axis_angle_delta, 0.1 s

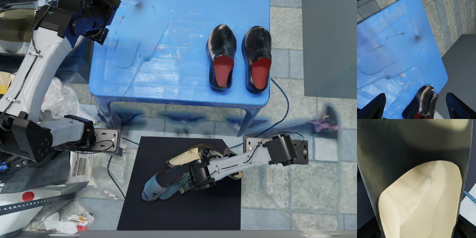R -29 -202 44, 6 1 -100, 86 -51 5, 92. L 329 221 712, 56 -21 -80, 68 -44 58, 83. Camera -104 4 1455, 20 1 -98, 6 -100 0

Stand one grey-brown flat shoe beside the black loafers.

right position: 0.1 0.3 -0.1; rotation: -0.02 -1.00 -0.04 0.8; gripper: 8.8
left position: 0.0 0.0 0.0; gripper: 8.3
